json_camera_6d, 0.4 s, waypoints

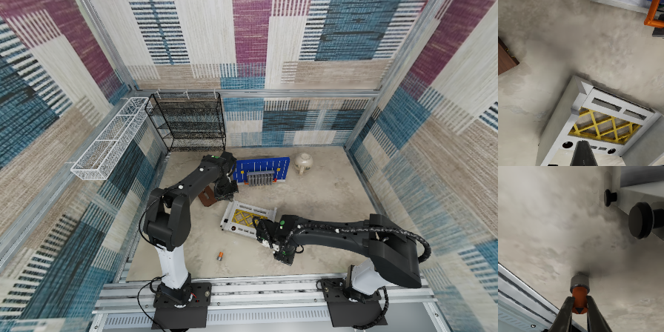R 149 353 692, 15 67 72, 43 -70 56, 13. L -79 152 789, 22 66 72, 96 -29 -2, 0. Camera 799, -1 -63 -77
{"right": {"position": [0.149, 0.353, 0.692], "rotation": [-0.889, -0.227, 0.397, 0.431, -0.705, 0.563], "gripper": 0.013}, "left": {"position": [-0.079, 0.152, 0.789], "rotation": [-0.191, -0.691, 0.697, 0.958, -0.287, -0.022], "gripper": 0.000}}

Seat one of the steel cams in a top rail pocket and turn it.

{"right": {"position": [0.113, 0.288, 0.656], "rotation": [-0.897, -0.193, 0.397, 0.380, -0.797, 0.470], "gripper": 0.000}, "left": {"position": [-0.090, 0.163, 0.805], "rotation": [-0.196, -0.692, 0.695, 0.959, -0.285, -0.014], "gripper": 0.000}}
